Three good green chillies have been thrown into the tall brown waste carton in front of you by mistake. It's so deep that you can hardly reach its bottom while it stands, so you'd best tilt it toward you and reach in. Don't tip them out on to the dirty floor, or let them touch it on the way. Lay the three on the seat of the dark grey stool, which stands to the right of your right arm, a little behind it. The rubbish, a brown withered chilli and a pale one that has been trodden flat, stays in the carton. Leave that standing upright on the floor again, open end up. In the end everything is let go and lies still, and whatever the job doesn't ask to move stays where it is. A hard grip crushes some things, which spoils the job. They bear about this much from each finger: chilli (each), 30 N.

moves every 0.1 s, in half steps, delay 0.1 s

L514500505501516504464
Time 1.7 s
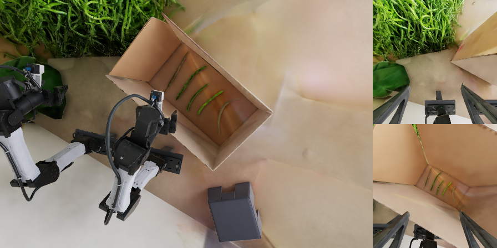C602 R437720240509588546598501479092 L334719264511588546598499478092

L527500510500532508464
L540500513501544512484
L545494516503552514500
L547484515507554513500
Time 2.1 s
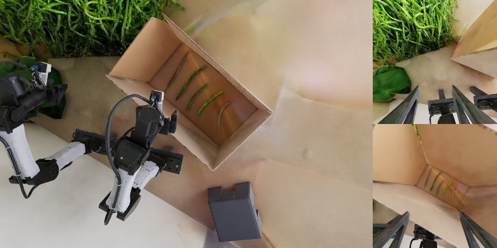C602 R437720240509588546598501479092 L338722265514590541593503462057

L549482515509556510500
L552484512511556510500
L552486512511558510500
L554484509511558510500
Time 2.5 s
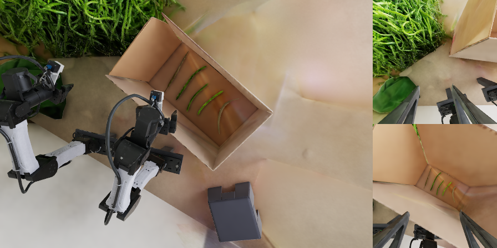C602 R437720240509588546598501479092 L345722267519590538579510439057

L554484509510558508500
L555486507510558508500
L555486507510558508500
L557488505510558508500
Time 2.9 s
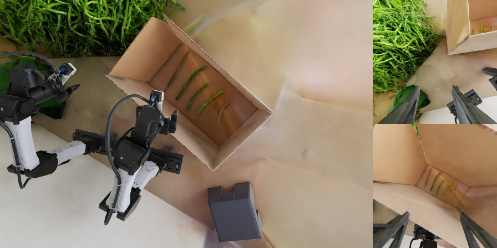C602 R437720240509588546598501479092 L353722267523591534559515420057

L557488505512558505500
L556488503512558505500
L558488500512558505500
L560488500511558503500
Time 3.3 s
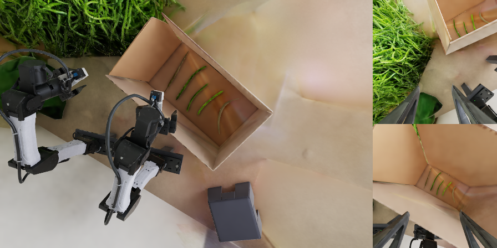C602 R437720240509588546598501479092 L360722268527591530534520408057

L559488498511558503500
L559490496511558503500
L559490496513558503500
L558490494513558501500
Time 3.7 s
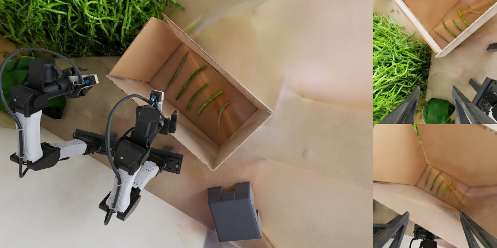C602 R437720240509588546598501479092 L368723267531592525507524403057

L560490491513558501500
L561492489511558501500
L561492489510558500500
L561494489512558499500
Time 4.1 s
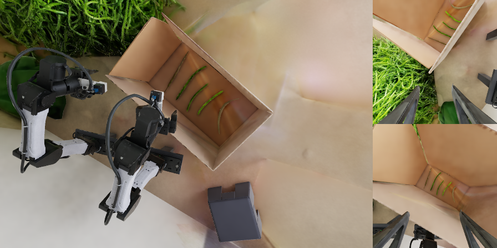C602 R437720240509588546598501479092 L376724266534592519479527406057

L561494487512558499500
L562496483510558500500
L562500483510558498500
L561518481502554501500
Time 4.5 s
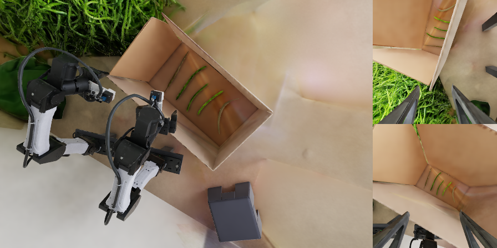C602 R437720240509588546598501479092 L384726264536593512454529416057

L559532479495550505500
L547544482488538509500
L536546487486524510500
L527536491487514507500
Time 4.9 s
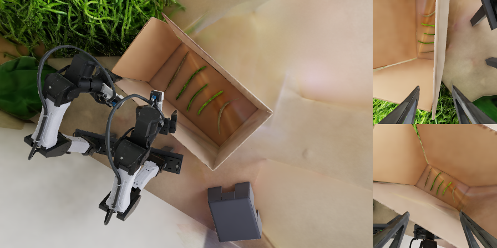C602 R437720240509588546598501479092 L390734261530595499436519425057

L519518493492510502500
L514514497494506501500
L513512495494504501500
L513516495493504504500
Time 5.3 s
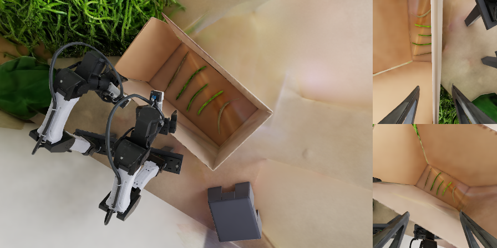C602 R437720240509588546598501479092 L392738260527596494434514426057

L513518495493504504500
L512516497495502503500
L510512498495502503500
L509514496495502503500
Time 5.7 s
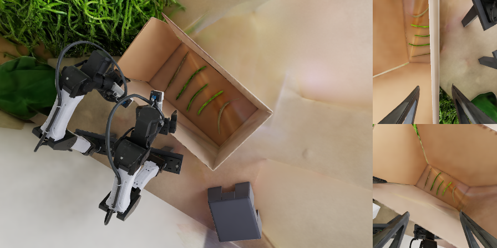C602 R437720240509588546598501479092 L393741259524597490433509427057

L510516498493502506500
L508510498
L506504499
L506500499
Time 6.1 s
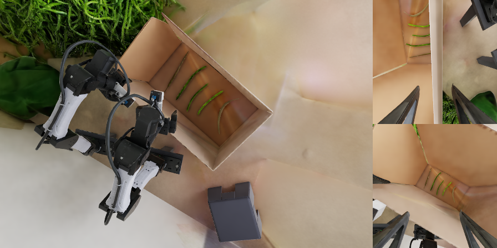C602 R437720240509588546598501479092 L393743259522597488432506427057

L506500499
L506500499
L506498499
L504498501
L504498501
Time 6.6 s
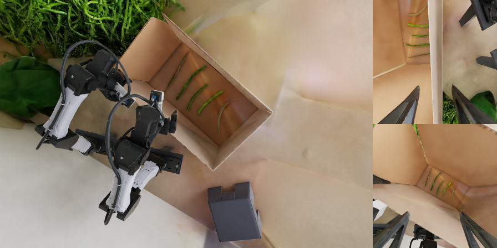C602 R437720240509588546598501479092 L393744259521597488432505427057

L504498501
L504498501
L504498501
L504498499
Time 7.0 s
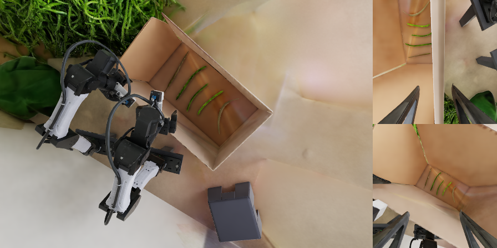C602 R437720240509588546598501479092 L393744259521597488432505427057

L502498500
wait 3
L500498500500500498460
L500498500500500498460
L502500500500500498465
L500506502500502500482
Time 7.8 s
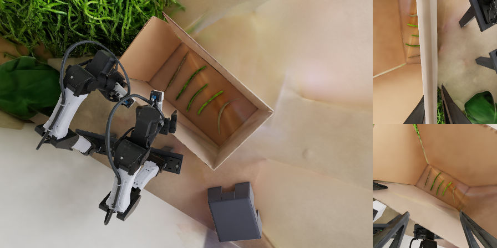C602 R437720240509588546598501479092 L393743258521597488433505426010

L500508502500504500491
L500506502498500500492
L500506500498500500492
L484488477501500496492
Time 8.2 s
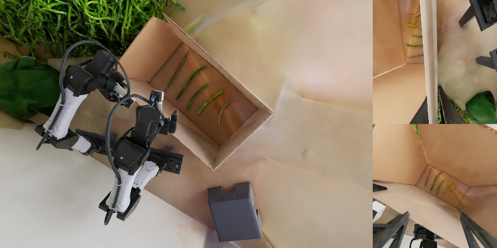C602 R437720240509588546598501479092 L393743259521597488432506427009

L468470454506500490492
L460456440507500486492
L461442435508500484493
L473442449507502486493
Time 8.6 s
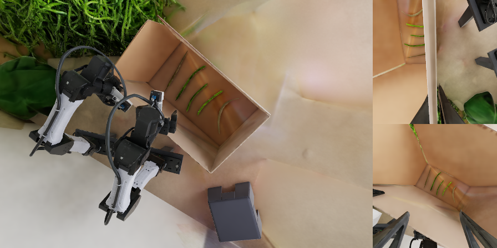C602 R437720240509588546598501479092 L389743254522597489434507425008

L485444463508506484493
L495446472512512481493
L498446474514516480493
L498446476512516481493
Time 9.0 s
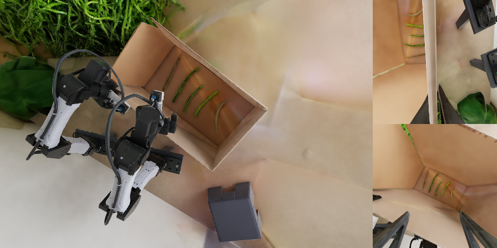C602 R437720240509588546598501479092 L387742252521597488437504422008

L498446476512516481493
L501446477512514481493
L503452481512514481493
L511460485508510482493
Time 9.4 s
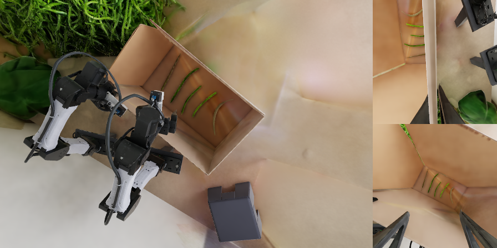C602 R437720240509588546598501479092 L384739250520598492433508426008

L518472489502504483493
L522482490496498484493
L525486492492492485493
L522486490492490485493
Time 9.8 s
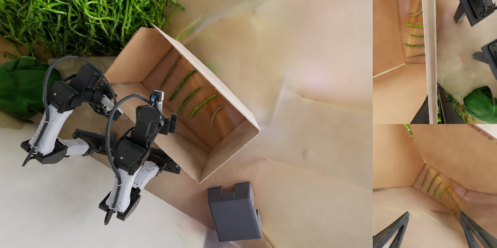C602 R437720240509588546598501479092 L383737250521598494429511430008

L523486492492492485493
L523486492494494485493
L521488493495496487493
L519488493497500486493
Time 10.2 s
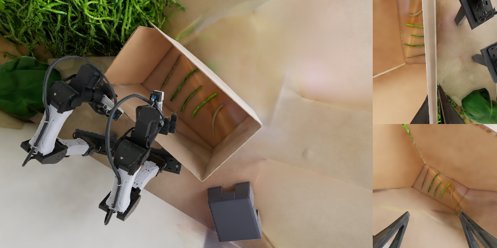C602 R437720240509588546598501479092 L384737250522597493432510427008

L519488493497502488493
L517488494497502488493
L517488492497502488493
L517488492497502488493
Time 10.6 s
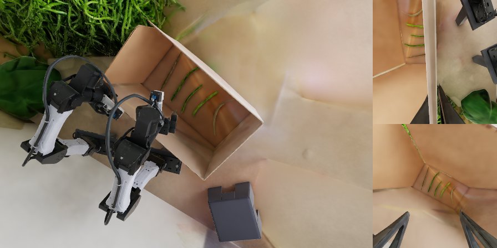C602 R437720240509588546598501479092 L384737250523597494433511427008

L517488492495502489493
L514490490495502489493
L514492490495502489493
L514494488494502491493
L514496488494502491493
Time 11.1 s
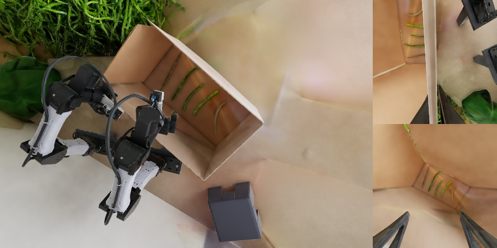C602 R437720240509588546598501479092 L385736250524597495433513427008

L514498490494502491493
L514498490494502491493
L512498491494502491493
L514498490494502491493
L512498489492502492493
L512498489492502492493
L512498489492502492493
L512498489492502492493
L512498489492502492493
L512498489492502492493
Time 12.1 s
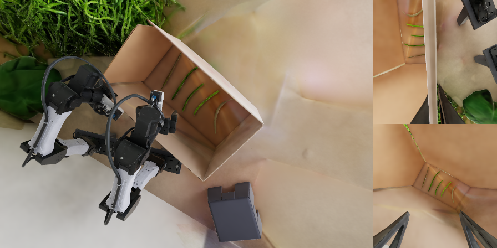C602 R437720240509588546598501479092 L385736250524597495432513428008

L514498488492500492493
L514498488492500492493
L514498488492500492493
R510502498502504500460 L521492486493502489493
R518506498504508499460 L529486483495502489493
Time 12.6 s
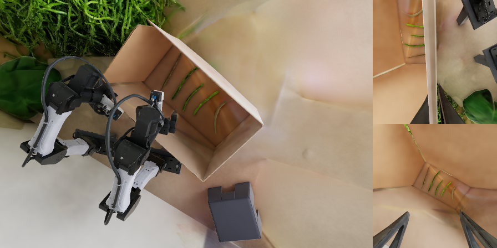C602 R437721240509589546598501479070 L385736250524597495432513428008

R530508497508512498475 L542482477498504484493
R542506494511516495493 L552480475502504481493
R550504488513520495500 L560480475505504478493
R554506485513522495500 L563480472508504475493
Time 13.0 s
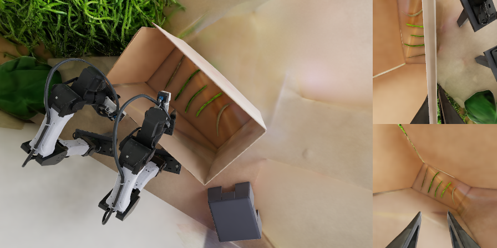C602 R444724240514587547596500470046 L390736249526596497430517431008

R555508482513522495500 L561484471506502476493
R555510482515522494500 L554494468505502478493
R555508482515522494500 L551506471502500481493
R555508482515522494500 L552516475501500485493
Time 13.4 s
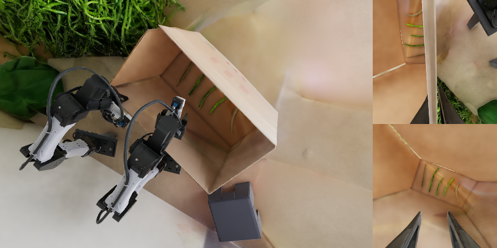C602 R454727237524583550590499457046 L399733246537593505430531436008

R557508482513522495500 L551520483502500485493
R557510482513522495500 L551518491504498483493
R558510484515522494500 L551516500508498482493
R555510482515522492500 L550514504509496479493
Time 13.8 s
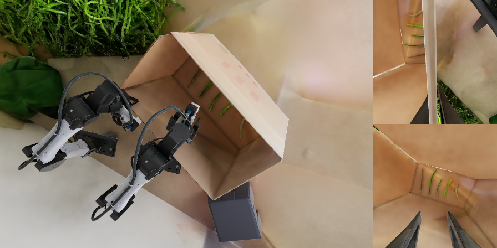C602 R465730234534579550584498446046 L408739245542591506429537440008

R553510483515522494500 L552516510509496479493
R555508480513524495500 L552516512509496479493
R555508480513524495500 L551520516509496479493
R557508480515526492500 L555528522509496479493
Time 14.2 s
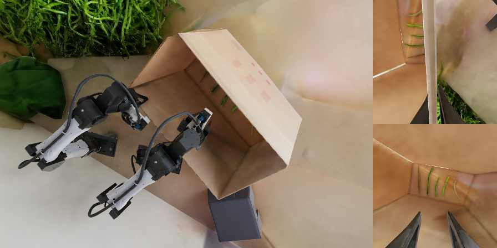C602 R475733231544575550577498436046 L416744248550586511431547445008

R551510479513524493500 L553530522508496482493
R544510479511524495500 L551532524506496484493
R536504481507520496500 L544534520503496487493
R529502485507516496500 L539538517500496490493
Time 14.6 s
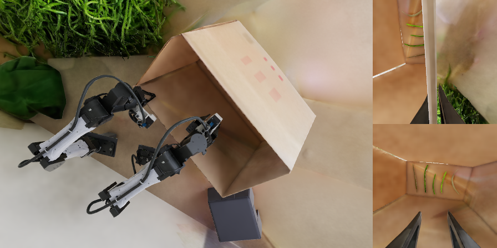C602 R482736229551571549570500428046 L422746251557580516434557450008

R520508489505512497500 L528542512497494495493
R512518491502510500500 L520544507495492497493
R508518492502508500500 L518542506495492497493
R509516494501506498500 L518538506497492497493
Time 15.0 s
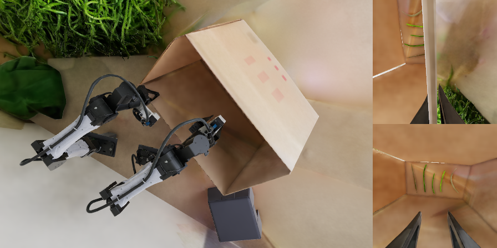C602 R484739228552570549568500427046 L423751251557581515433556451008

R509516494503506497500 L519532510499490494493
R506514492503506497500 L519526512499490494493
R506506492503506497500 L517518512499488494493
R505500495503506497500 L515518513499488494493
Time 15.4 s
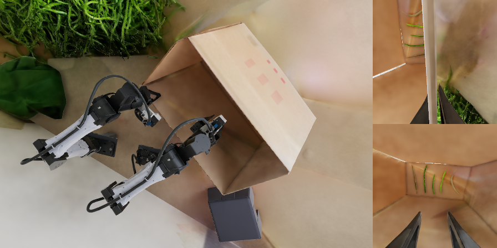C602 R484744228552571548568501426046 L424754251557581515433556452008

R507498494503506495500 L515520513499488494493
R505498495503506495500 L515520513499488494493
R505500495503506495500 L515522511499488496493
R505498495503504495500 L515524511499486496493
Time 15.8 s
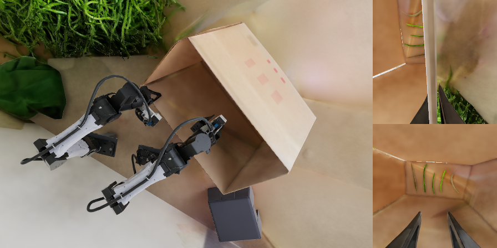C602 R484746228552571548567500426046 L424756251557580515433557452008

R505494497503504495500 L513522511499486496493
R505490497503504495500 L511520512498486499493
R505488497503504495500 L511518512498486499493
R505488497503504495500 L511518512498486499493
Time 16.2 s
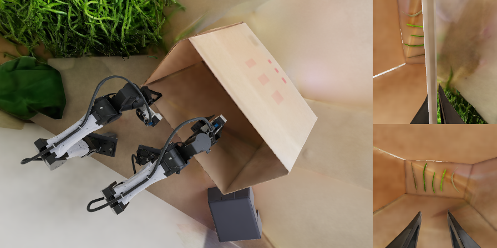C602 R484747228552571548567500426046 L424756251558580515433557452008

R505488497503504495500 L511518512498486499493
R505490497503504497500 L511518512498486499493
R503492495 L509518512498488499493
R503496497 L503514512498488500493
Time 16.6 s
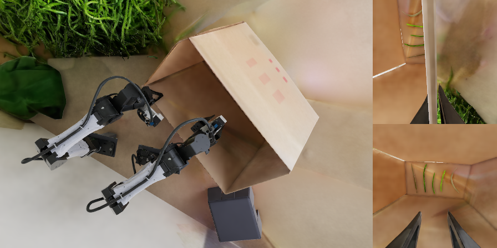C602 R485745228554569548567500426046 L426758251559580516435558451008

L497506511500490500493
L497504511500492500493
L496504509500492500493
L496504509500492500493
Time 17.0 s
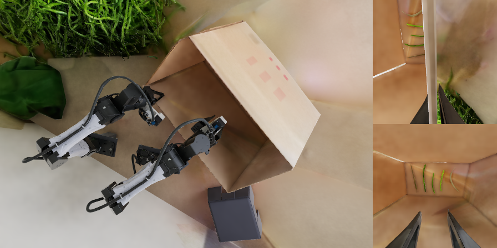C602 R485745228554569548566501425046 L426758251559580516435557450008

L496504509500494500493
L496504509500494502493
L496504509
L496504507
L495504505
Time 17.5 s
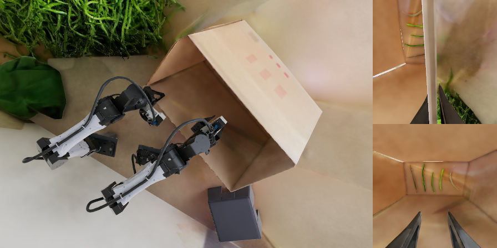C602 R485745228554569548566501425046 L427758251559579517437558448008

L495504505
L495504505
L495504505
L495504505
L495504505
L495504505
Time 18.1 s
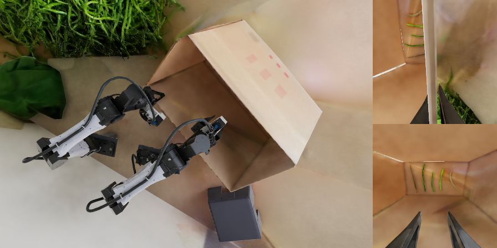C602 R485745228554569548566501425046 L427758251559579516436558449008

L497502505
L497502505
L497502505
L497502505
R519522510499502502500 L497502505
R538542520 L497502505
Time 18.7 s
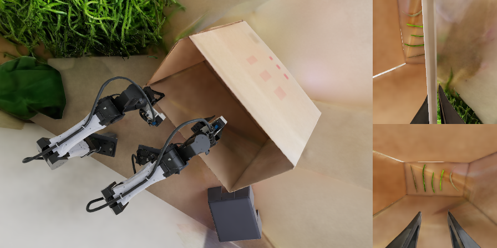C602 R486745228555568549566500425046 L427758251558579516436558449008

R542560521496504507500 L497502505
R540572519495506512500 L497502505
R542574519497506511500 L497502505
R541570517496506509500 L497502505
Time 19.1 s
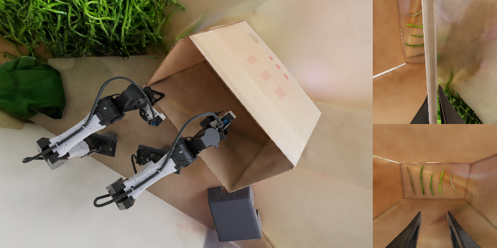C602 R494754233554570547565502424046 L427758251558579516436558449008

R539572517496506509500 L497502505
R542570519498506509500 L497502505
R542566519498508509500 L497502505
R544566518498508507500 L497502505
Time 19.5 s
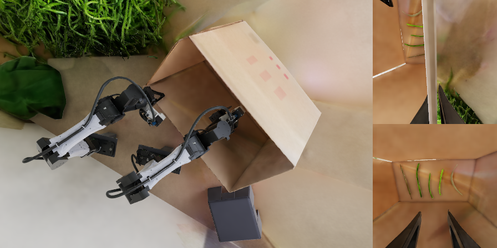C602 R501767236552573545563503422046 L427758251558579516436558449008

R549558523501508504500 L499502504
R546554521500506502500 L499502504
R545560522499506504500 L499502504
R546562521499506504500 L499502504
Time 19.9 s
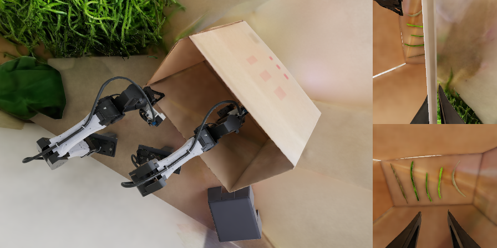C602 R508777240552574543560505420046 L427758251558579516436558449008

R546558521501506504500 L499502504
R544562520500506502500 L499502504
R546564521500506502500 L499502504
R542564521500506502500 L499502504
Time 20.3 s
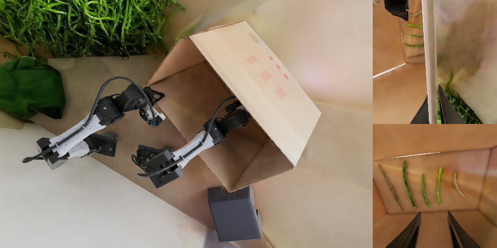C602 R515787244552574543559506419046 L427758251558579516436558449008

R542568521500506502500 L499502504
R542570521500506502500 L499502504
R540566519 L499502504
R538572520 L499502504
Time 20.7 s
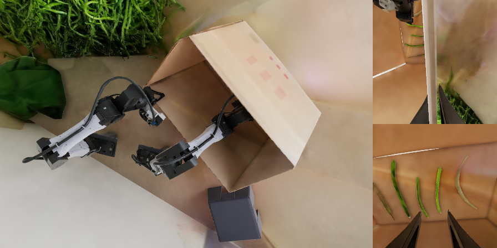C602 R522798248553574542557507418046 L427758251558579516436558449008

R538570521500504502500 L499502504
R538566521 L499502504
R524548513 L499502504
R519540512 L499502504
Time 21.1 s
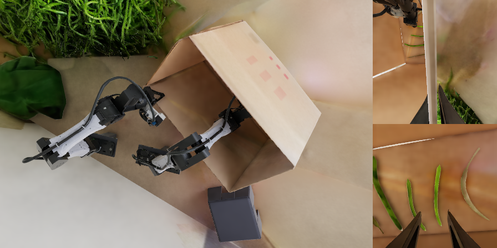C602 R527808251552574542556507417046 L427758251558579516436558449008

R520534514 L499502504
R520536514 L499502504
R513540509 L499502504
R510534508 L499502504
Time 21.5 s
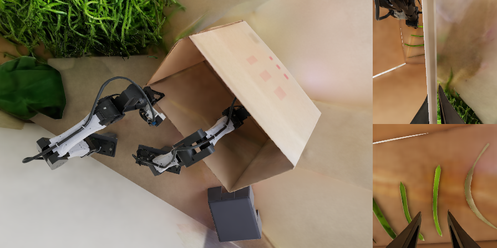C602 R530812252553574542556507417046 L427758251558579516436558449008

R508528508 L499502504
R508526508 L499502504
R508526508 L499502504
R506528509 L499502504
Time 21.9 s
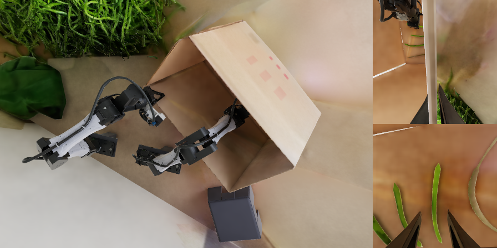C602 R532815253553574542556507417046 L427758251558579516436558449008

R504526507 L499502504
R501520506 L499502504
R501514506 L499502504
R501512506 L499502504
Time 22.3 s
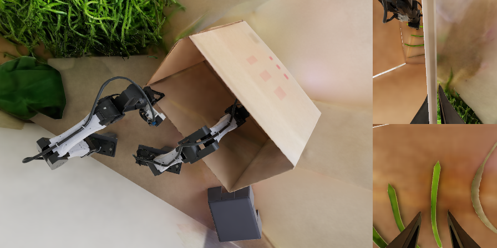C602 R532817254553574542555507417046 L427758251558579516436558449008

R499512504 L499502504
R496514501 L499502504
R498510500 L499502504
R498504500 L499502504
